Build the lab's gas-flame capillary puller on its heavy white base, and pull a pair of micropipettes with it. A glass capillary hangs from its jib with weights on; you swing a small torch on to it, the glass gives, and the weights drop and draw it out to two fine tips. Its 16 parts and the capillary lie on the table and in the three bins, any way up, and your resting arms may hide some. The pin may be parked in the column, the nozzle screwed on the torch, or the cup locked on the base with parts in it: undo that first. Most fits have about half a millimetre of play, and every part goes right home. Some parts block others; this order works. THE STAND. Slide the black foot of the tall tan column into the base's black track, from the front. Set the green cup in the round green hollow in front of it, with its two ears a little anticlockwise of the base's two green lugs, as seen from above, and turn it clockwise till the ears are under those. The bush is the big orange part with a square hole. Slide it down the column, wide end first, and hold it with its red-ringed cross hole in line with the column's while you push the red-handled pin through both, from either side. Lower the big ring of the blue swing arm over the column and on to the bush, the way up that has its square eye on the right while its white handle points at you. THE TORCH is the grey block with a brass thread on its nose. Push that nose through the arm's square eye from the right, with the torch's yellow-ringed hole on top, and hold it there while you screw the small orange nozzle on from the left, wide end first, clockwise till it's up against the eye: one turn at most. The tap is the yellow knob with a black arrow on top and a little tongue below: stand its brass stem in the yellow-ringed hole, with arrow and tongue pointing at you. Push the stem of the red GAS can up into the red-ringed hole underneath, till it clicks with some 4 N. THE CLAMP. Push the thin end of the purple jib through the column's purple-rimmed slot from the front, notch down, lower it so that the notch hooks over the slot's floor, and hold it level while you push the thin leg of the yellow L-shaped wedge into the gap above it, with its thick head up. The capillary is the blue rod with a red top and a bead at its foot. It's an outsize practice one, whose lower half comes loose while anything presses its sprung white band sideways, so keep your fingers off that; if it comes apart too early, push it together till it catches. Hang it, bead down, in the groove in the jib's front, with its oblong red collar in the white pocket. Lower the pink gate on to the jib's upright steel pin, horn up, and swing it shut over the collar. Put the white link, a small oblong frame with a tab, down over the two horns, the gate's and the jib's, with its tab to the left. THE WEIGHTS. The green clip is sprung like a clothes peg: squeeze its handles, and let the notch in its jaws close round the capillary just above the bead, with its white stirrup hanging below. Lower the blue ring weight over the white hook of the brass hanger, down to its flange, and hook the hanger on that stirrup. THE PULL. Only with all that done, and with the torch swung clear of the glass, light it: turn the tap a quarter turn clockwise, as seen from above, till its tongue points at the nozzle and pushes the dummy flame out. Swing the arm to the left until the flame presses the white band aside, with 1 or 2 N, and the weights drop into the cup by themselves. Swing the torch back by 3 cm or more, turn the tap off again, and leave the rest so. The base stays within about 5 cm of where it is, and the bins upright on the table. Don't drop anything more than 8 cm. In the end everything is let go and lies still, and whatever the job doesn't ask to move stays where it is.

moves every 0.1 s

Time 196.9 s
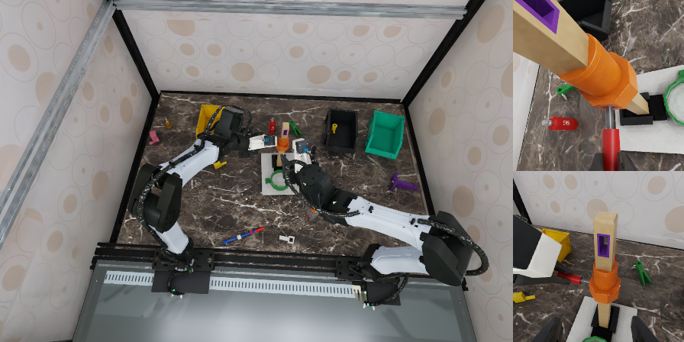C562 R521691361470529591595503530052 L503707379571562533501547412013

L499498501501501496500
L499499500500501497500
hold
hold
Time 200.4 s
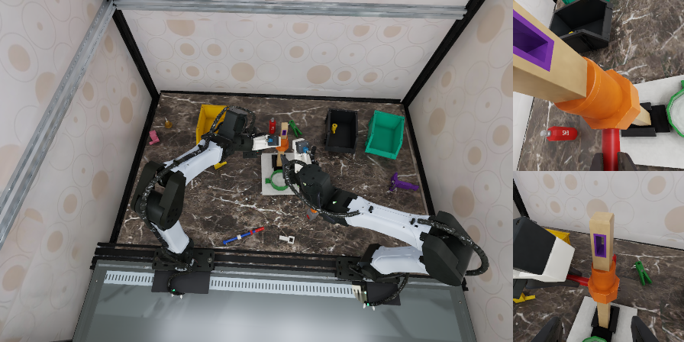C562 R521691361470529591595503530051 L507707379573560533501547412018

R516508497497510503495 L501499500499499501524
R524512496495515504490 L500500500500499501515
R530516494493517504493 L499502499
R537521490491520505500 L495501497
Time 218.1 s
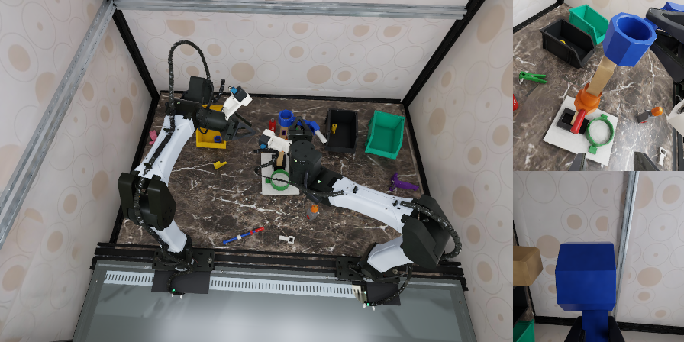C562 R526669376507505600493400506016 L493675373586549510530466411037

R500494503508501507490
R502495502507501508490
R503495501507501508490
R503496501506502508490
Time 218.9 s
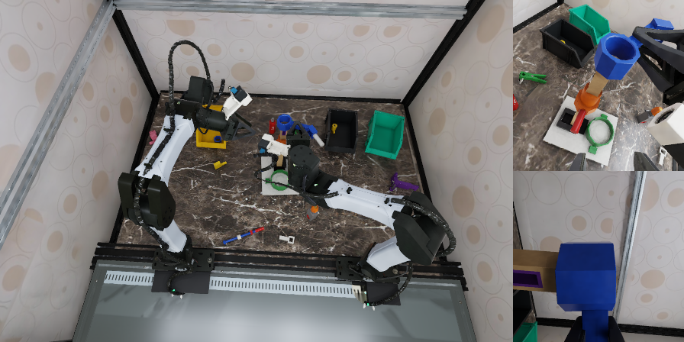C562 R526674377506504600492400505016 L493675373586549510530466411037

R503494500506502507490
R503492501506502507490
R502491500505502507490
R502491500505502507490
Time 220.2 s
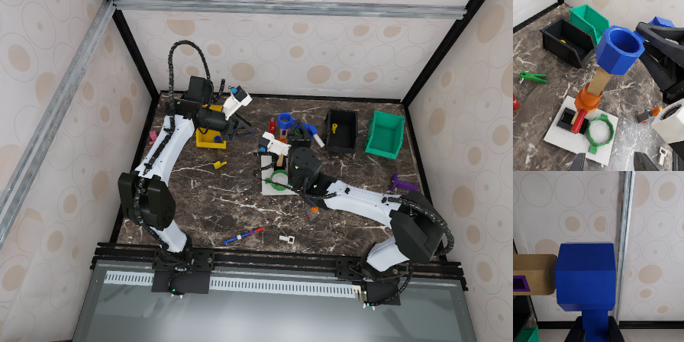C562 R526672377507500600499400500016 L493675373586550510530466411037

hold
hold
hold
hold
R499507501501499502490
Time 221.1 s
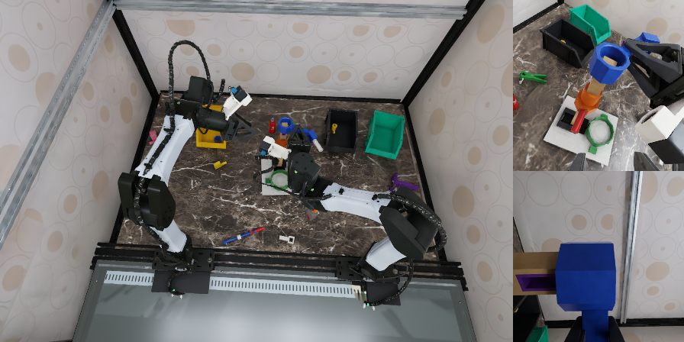C562 R527680377508500600500400500016 L493675373586550510530466411037

R498511500502498502490
R498509500502498503490
R497512500502498502490
R497511500
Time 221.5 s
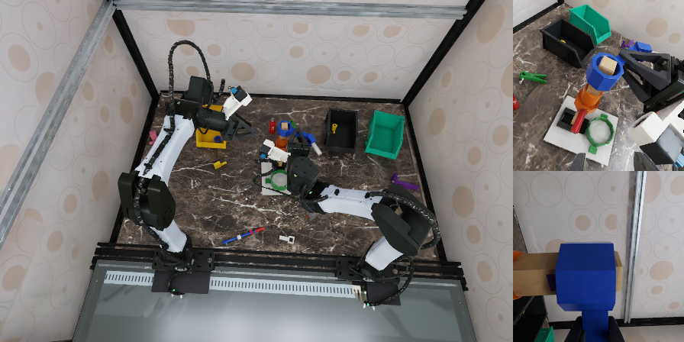C562 R527684377508499600502400499016 L493675373586550510530466411037

R498510500500498500490
R498506500
R498506500
R498509500500498499490
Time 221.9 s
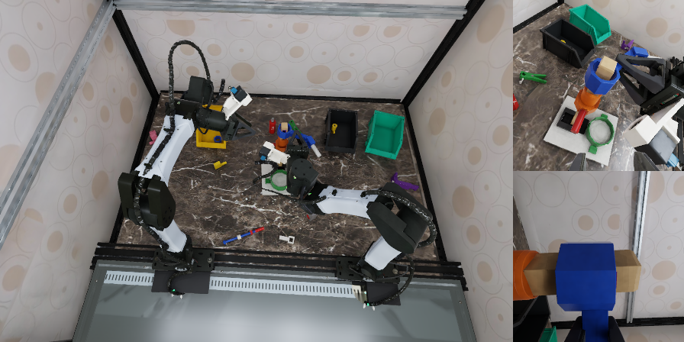C562 R527687377508499600502400499016 L493675373586550510530466411037

R498511500
R497510500499498498490
R498506500
R498503500
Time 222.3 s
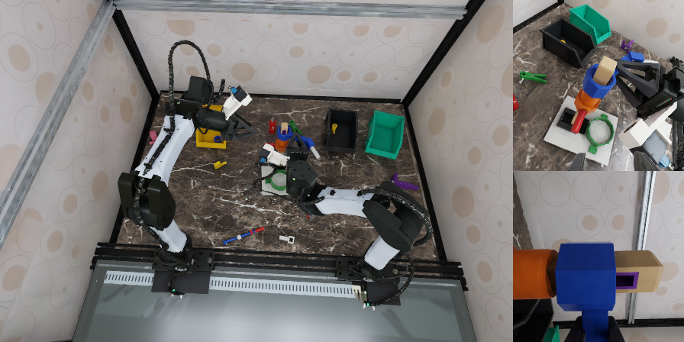C562 R527689377507500600501400500016 L493675373586550510530466411037

R498501500
R498501500
R498501500
R498501500
R498501500
hold
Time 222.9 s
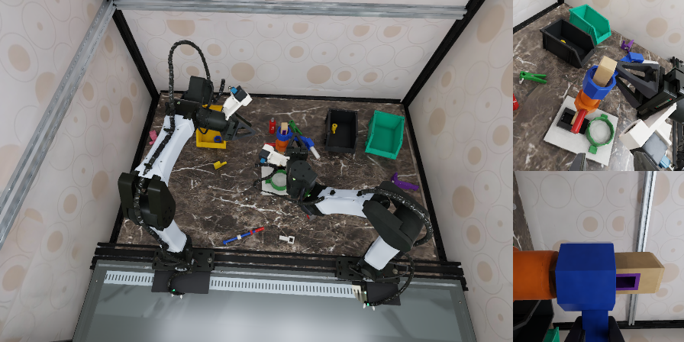C562 R526689377506500600501400500016 L493675373586550510530466411037

hold
hold
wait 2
R500502500
R499503500
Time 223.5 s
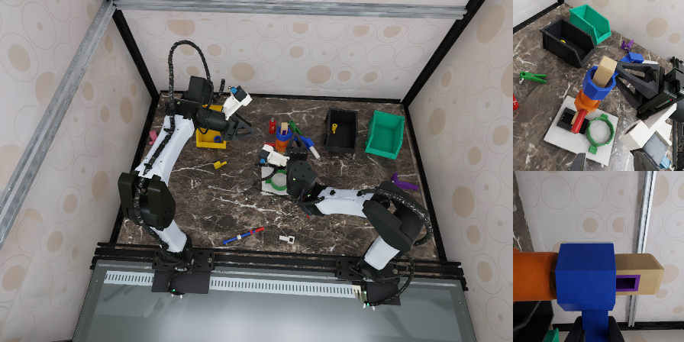C562 R526690377506500600500400500016 L493675373586550510530466411037

R499505500
R499506500
R499506499
R499506499
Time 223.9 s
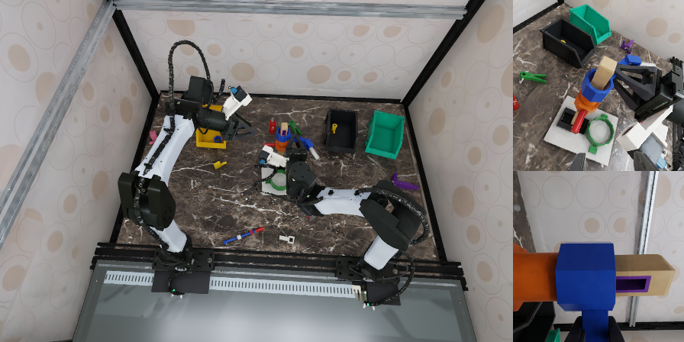C562 R526691377506500600500400500016 L493675373586550510530466411037

R499507500
R499510500
R500512499498500498490
R500514499498500497490
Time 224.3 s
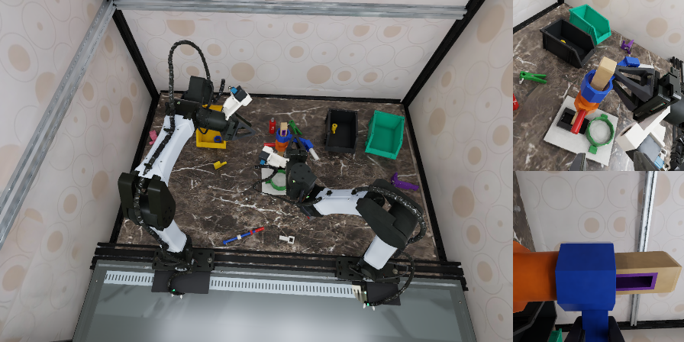C562 R526692377506499600501400499016 L493675373586550510530466411037

R499514499498500497490
R498513499
R499512499
R499506499
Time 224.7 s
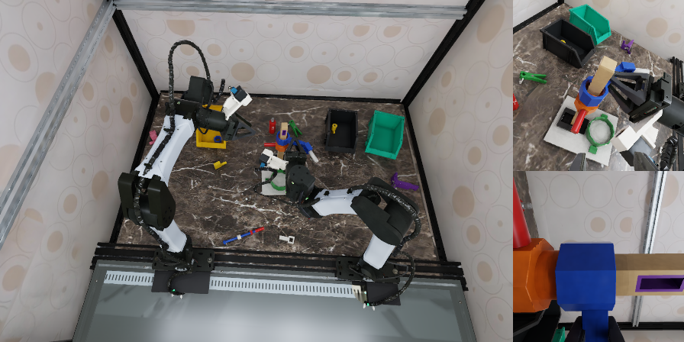C562 R526696377506500600499400500016 L493675373586550510530466411037

R499506499
R499507499
R499509499
R499511499
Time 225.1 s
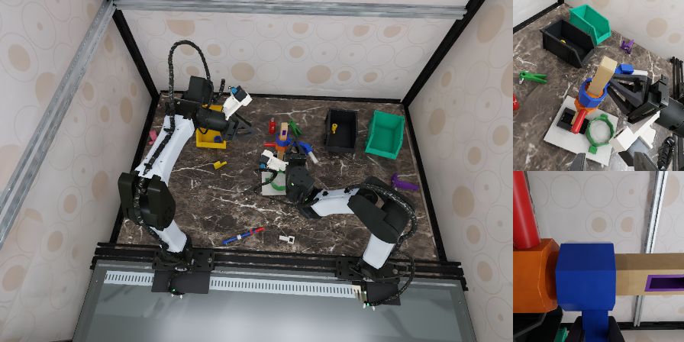C562 R526698377506500600500400500016 L493675373586550510530466411037

R499508499
R499505500500500501490
R499502500
R499501499
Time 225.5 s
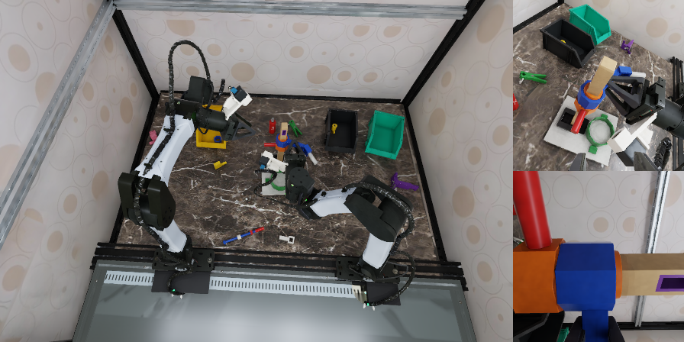C562 R526699377506500600500400500016 L493675373586550510530466411037

hold
hold
hold
R499501500500500501525 L500500500500500500514
R500501500500500501525 L500500500500500500514
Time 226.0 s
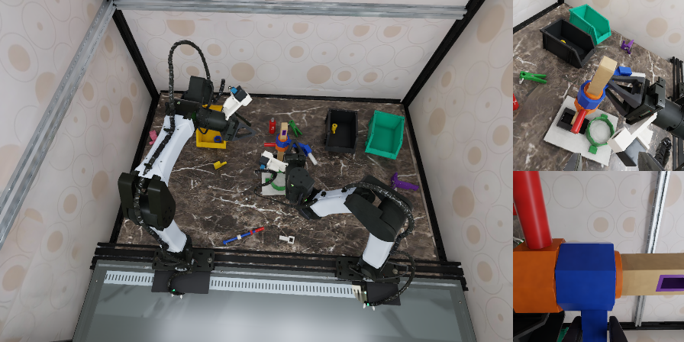C562 R526699377506500600500400500029 L493675373586550510530466411047

R500501500500500501521 L500500500500500500508
hold
hold
hold
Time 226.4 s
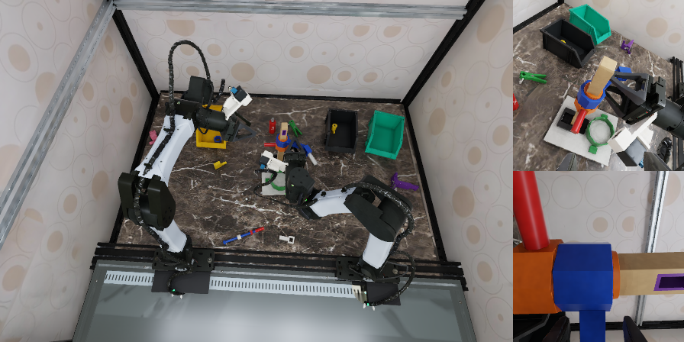C562 R526699377506499600501400499040 L493675373586550510530466411051

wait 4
R501502485499502498500
R503503470498503496500
R505501458498504496500
R506492469500504498500
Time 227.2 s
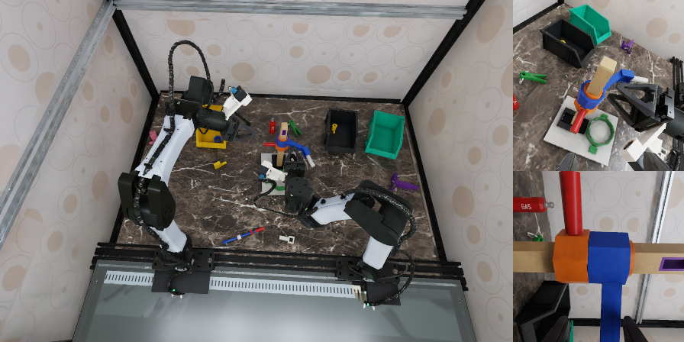C562 R525703369505502600498400502040 L493675373586550510530466411051

R507480473499504497500
R506471475499504496500
R507468473498503495500
R503466470498501494500
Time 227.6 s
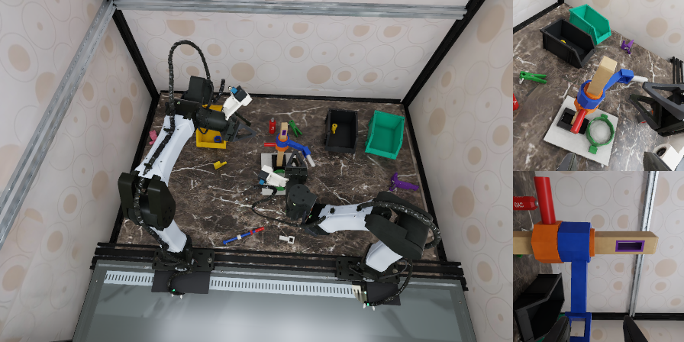C562 R525693360506501600499400501040 L493675373586550510530466411051

R504470472496501491500
R504474475496501491500
R515475491493504490500
R526475507491506489500
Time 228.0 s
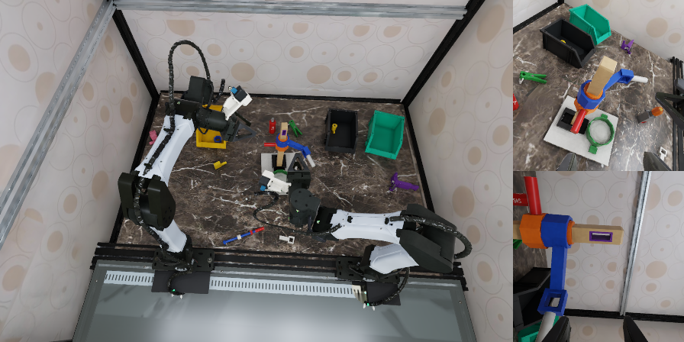C562 R526685354505504600493400505040 L493675373586550510530466411051

R530479514491506490500
R532480517491506491500 L504503497501498503500
R529480517491504492500 L508506494501496505500
R528476518492504493500 L511509491502494507500
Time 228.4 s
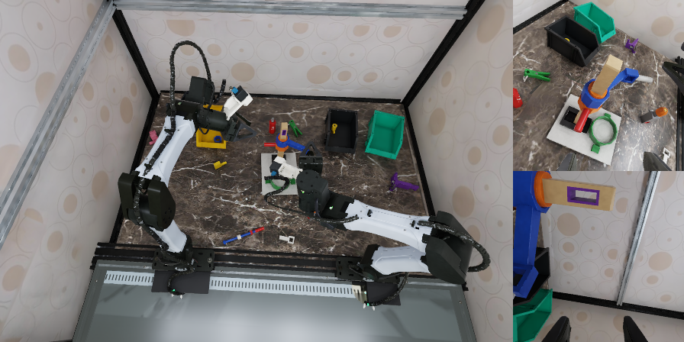C562 R537678360514511598488402513040 L494677373584552513533467412051

R522478513494502496500 L510507490502495505500
R522478514498502500500 L509505492503494506500
R524479517502502503500 L509506494503493506500
R529473523505504506500 L511509492503492507500
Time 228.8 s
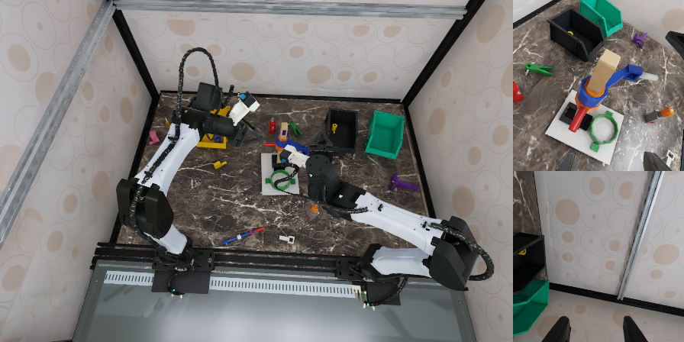C562 R545675366520514597489402516040 L497679370580557517539471413051

R521472516506502506500 L508507492502494506500
R520471517509502509500 L512508486502494507500
R523472520512502512500 L517511480503493509500
R529473524514503514500 L524516470503493511500
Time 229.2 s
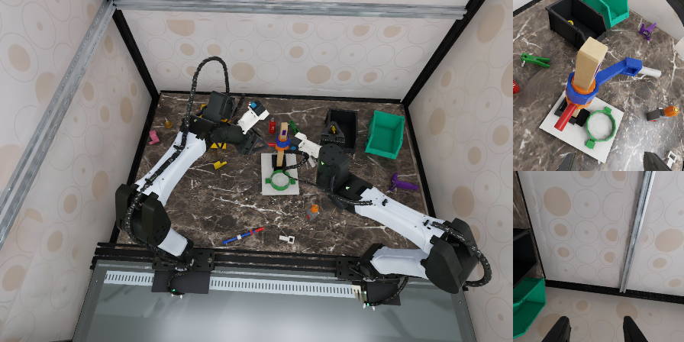C562 R553671373524510596497401511040 L503683364575563520544475414051

R522478518511502511500 L516511479503494508500
R519487517509501509500 L513510484503492508500
R520493519508502508500 L514512484504491509500
R527497523508504508500 L520516475504492511500
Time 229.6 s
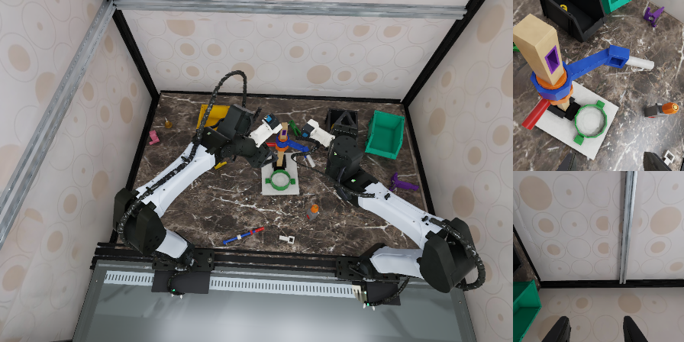C562 R562669379529505596505400503040 L510687356567570523549481415051

R521496517506503506500 L516511479503494508500
R515494513506501506500 L513510484504493507500
R513492510506501506500 L514512485504493507500
R516494512506502506500 L521515477504495508500
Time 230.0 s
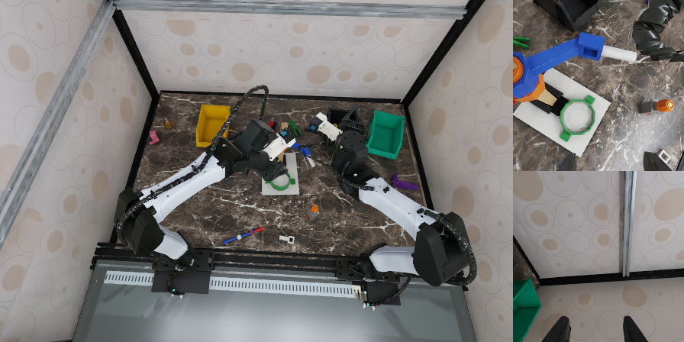C562 R569670384533503594510400500040 L516690347561575526552487415051

R514495510505502504500 L518513480503496506500
R511494508504502503500 L517521485503497506500
R508493507504501503500 L517528487502498506500
R510493507503502503500 L521535483501500507500
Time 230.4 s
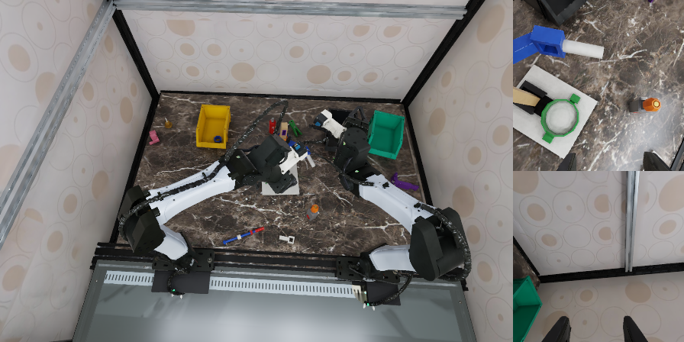C562 R573672387536503593512401499040 L523695339557578526551491414051

R509492506503502502500 L517529485501501505500
R505490503504501502500 L517528486502500505500
R501487502504500502500 L517529485502500506500
R500486501504499502500 L521534481502500507500
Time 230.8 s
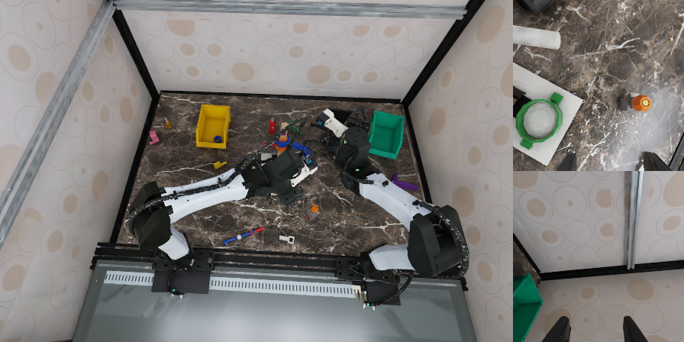C562 R574673388538504593512401499040 L529703333553581524548494413051

R500487501504500502500 L515529485501500506500
R500487501504500502500 L515528486502500505500
R501487501504500502500 L517528486502500505500
R501488501504500501500 L520532484502501505500
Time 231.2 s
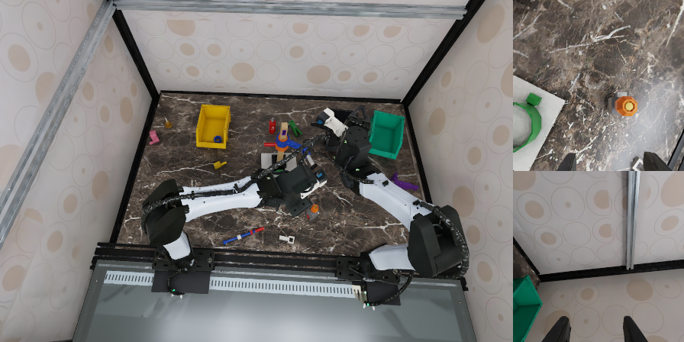C562 R574672388537503593513401498040 L535711327549584522546496411051

R501491500 L516528485502501505500
R500494500 L513522495502500502500
R500497500 L511517502503499500500
R500498500 L510518504
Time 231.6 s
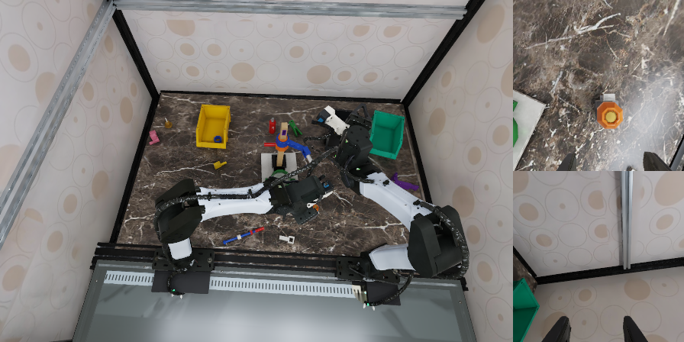C562 R574670388537501593514401495040 L539718324547586520544497410051

L509519502
L505516501
L502516500
L499516500501499502500
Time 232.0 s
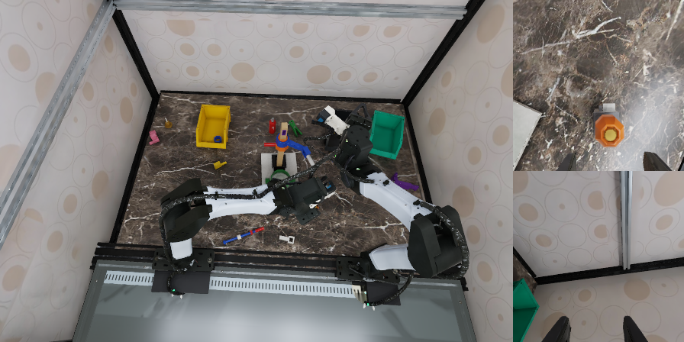C562 R574670388537501593514401495040 L541721324548585521544497410051

L498518500501499503500
L497520501501499504500
L496520501501499504500
L496518501501499504500
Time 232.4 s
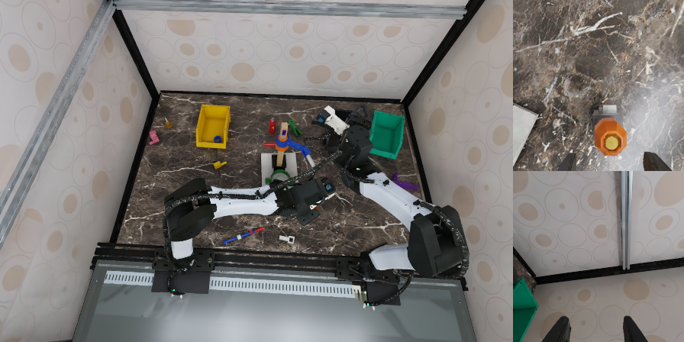C562 R574670388537501593513401496040 L541724325547586521544497410051

L495515500501499504500
L495512500501499503500
L495510500501499503500
L495510501
L496510500
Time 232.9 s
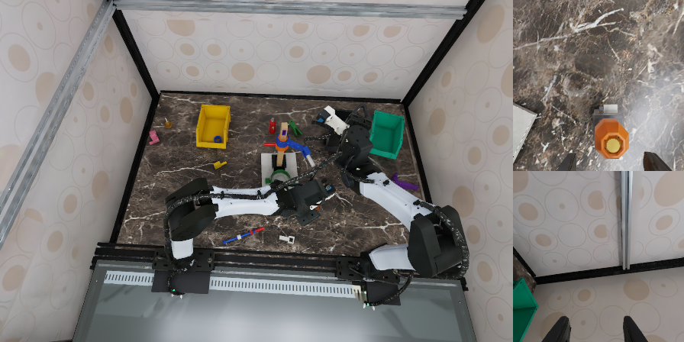C562 R574670388537501593513401496040 L541725325546586521544498410051

L496510500
L497507500
L499503500
hold
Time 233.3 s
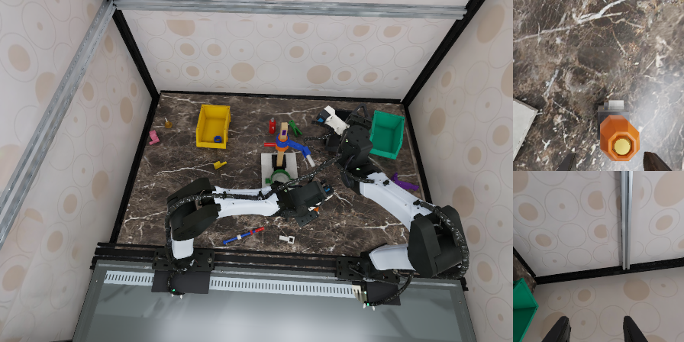C562 R574670388537501593513401496040 L540727325544587522545499411051

hold
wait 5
L507506500501501498500
L512511501
L514514501
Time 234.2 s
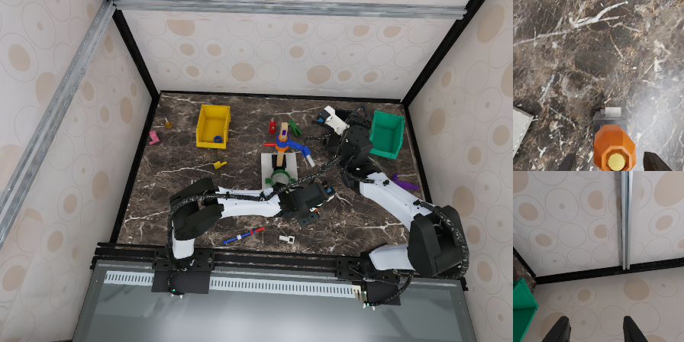C562 R574670388537501593513401496040 L542729325545587522544499410051

L511514503
L509509505
L509504506
L508502506
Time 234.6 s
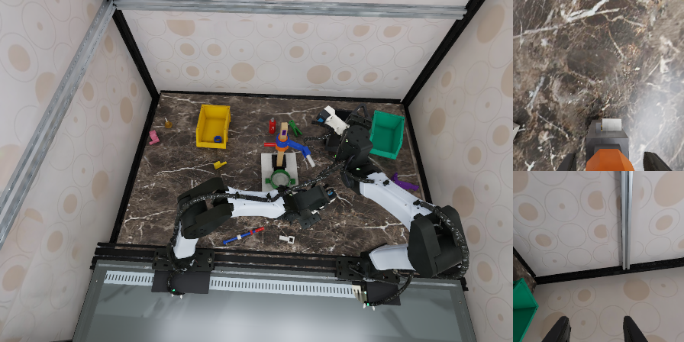C562 R574670388537501593513401496040 L544734325544587521544500410051

L506503506
L506504506
L505505505500500500500
L504504504
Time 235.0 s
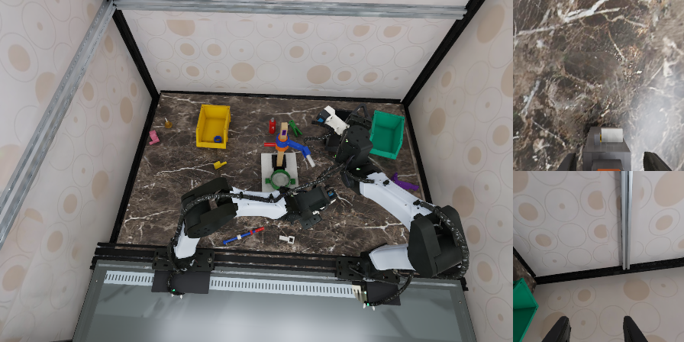C562 R574670388537501593513401496040 L545737325544587521544500410051

L503500504
L504495504
L505493504
L505493504
L505493504
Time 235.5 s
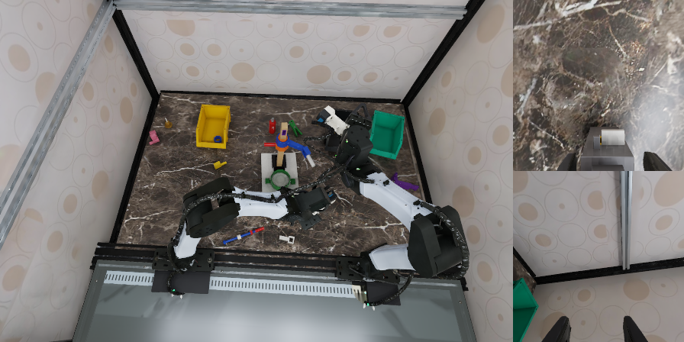C562 R574670388537501593513401496040 L545738325544587521544500410051

L504494503
L502496502
L500499502
hold
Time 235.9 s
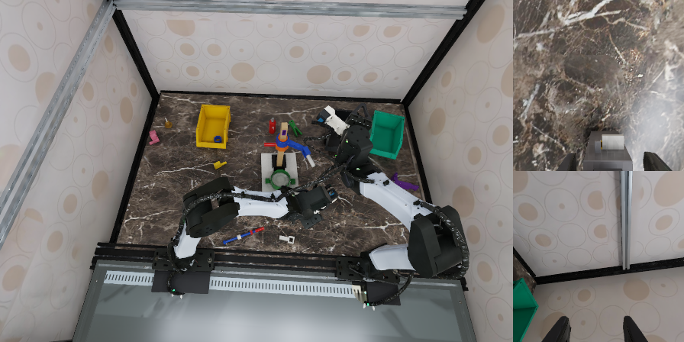C562 R574670388537501593513401496040 L546737326545587522544500410051

hold
hold
hold
L500500499500500500460
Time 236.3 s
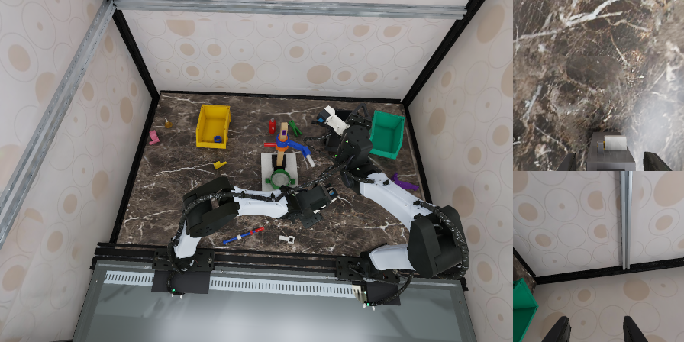C562 R574670388537501593513401496040 L546737326545587522544500410042

L500500499500500500460
L500500499500500500468
L500500499500500500473
L500500499500500500473
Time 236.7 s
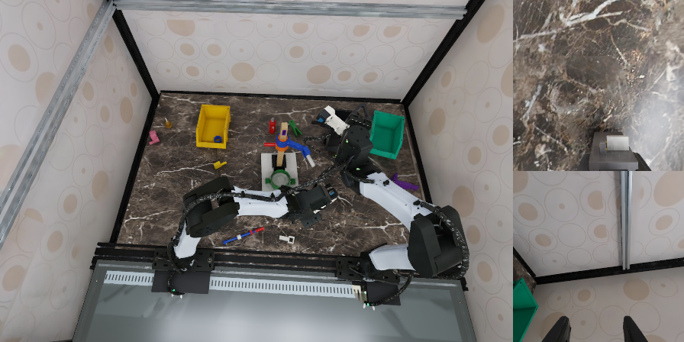C562 R574670388537501593513401496040 L546737326545587522544500410028

L500500499500500500473
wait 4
R500500500499500500511 L495486496499501502490
R500500500499500500511 L490472493497501505490
R500500500499500500506 L488465491497502506490
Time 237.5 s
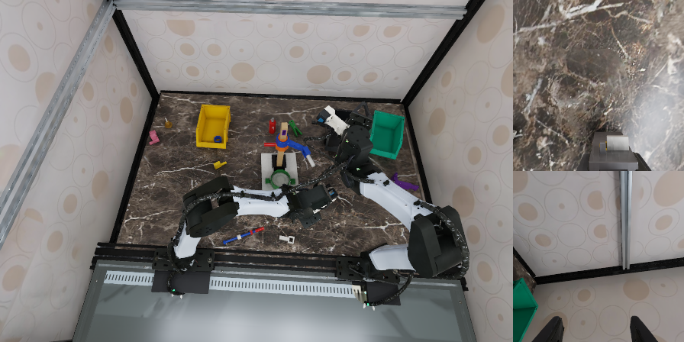C562 R574670388537501593513401496051 L544735326541589520544500410028

R494503496498499503500 L493452498496501502490
R488505493497497505500 L497445504496501498490
R489504493497498505500 L498456504497501497490
R492503496498498504500 L496471503498501498490
